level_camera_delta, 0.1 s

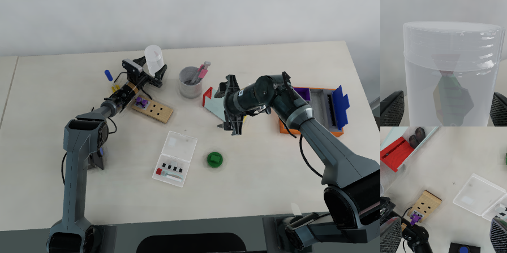R 85 663 329, -40 89 20, 8 25 -96, 85. L -142 810 613, 58 1 82, 82 0 -58, 83. Camera 860, -1 92 39, 100 1 0

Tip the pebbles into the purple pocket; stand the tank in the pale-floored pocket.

R500500500500500500501 L501497500501500499505
